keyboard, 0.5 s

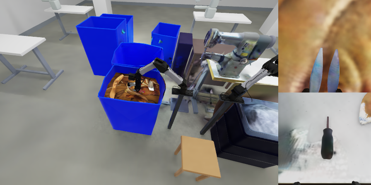R 1330 842 996, 12 77 63, 98 0 -19, 59. L -24 1035 966, -6 100 1, 7 -1 100, 30. Camera 951, 0 74 67, 100 1 0

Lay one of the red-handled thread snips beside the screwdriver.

L> f1 x6
